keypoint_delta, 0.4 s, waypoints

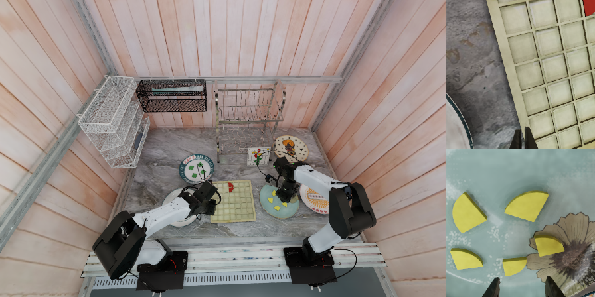R 312 847 363, 13 99 -4, 68 -6 73, 37. L -57 850 317, 23 93 30, 96 -17 -20, 3. Camera 892, 1 78 62, 100 -1 0

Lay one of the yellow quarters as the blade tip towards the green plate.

R499508497503496485493504482 L501500501497503496506501494
